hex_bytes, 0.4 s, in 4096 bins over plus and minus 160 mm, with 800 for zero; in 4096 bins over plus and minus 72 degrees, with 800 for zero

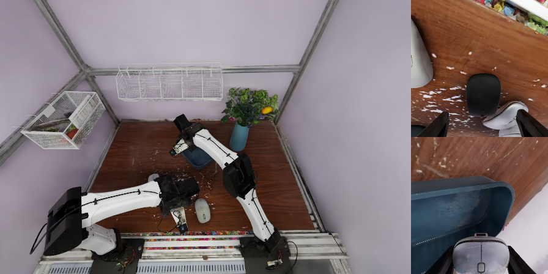R -95 674 512, -16 87 48, -63 -46 63, 55. L -131 727 198, -6 99 12, -92 -1 -39, 79. Camera 798, 0 78 63, 100 0 0

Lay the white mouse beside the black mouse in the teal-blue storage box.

80C7FB8078098027FC97C800800800800800800187
